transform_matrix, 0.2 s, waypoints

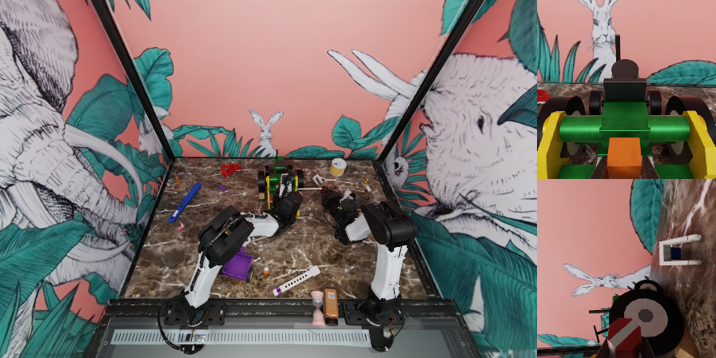R 470 -197 91, 96 26 -9, -9 -1 -100, 18. L 453 -6 136, 98 4 -20, 4 -100 0, 22. Camera -118 71 880, 63 -2 -77, 0 -100 2
right matrix: 0.258 -0.090 0.962 0.470 -0.966 -0.009 0.258 -0.197 -0.015 -0.996 -0.090 0.091; gripper: 0.018
left matrix: 0.201 0.043 0.979 0.453 0.008 -0.999 0.042 -0.006 0.980 0.000 -0.201 0.136; gripper: 0.022

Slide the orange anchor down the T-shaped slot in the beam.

right matrix: 0.246 -0.092 0.965 0.470 -0.969 -0.005 0.247 -0.190 -0.018 -0.996 -0.090 0.090; gripper: 0.000
left matrix: 0.208 0.049 0.977 0.454 0.003 -0.999 0.050 -0.004 0.978 -0.007 -0.208 0.134; gripper: 0.000
